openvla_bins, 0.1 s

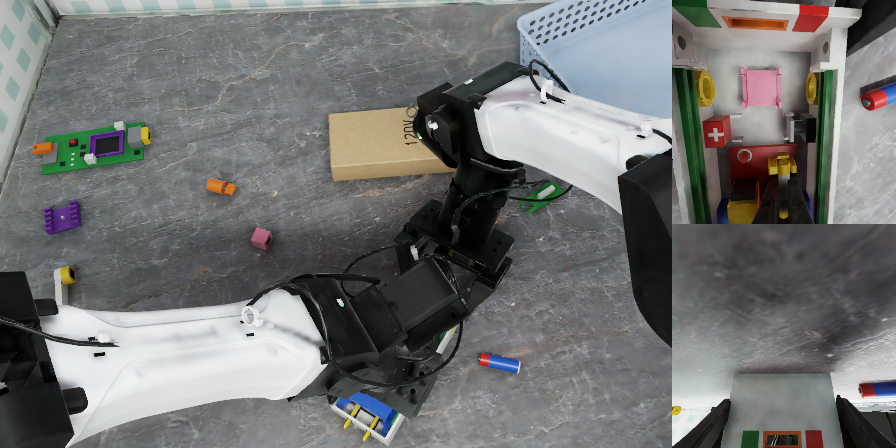R 115 76 722, -21 81 56, 84 44 -32, 72. L 72 159 689, 32 30 90, 82 39 -43, 7. Camera 713, -9 -47 -88

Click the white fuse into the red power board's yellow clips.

128 128 128 128 128 128 171 127 128 130 124 125 129 0
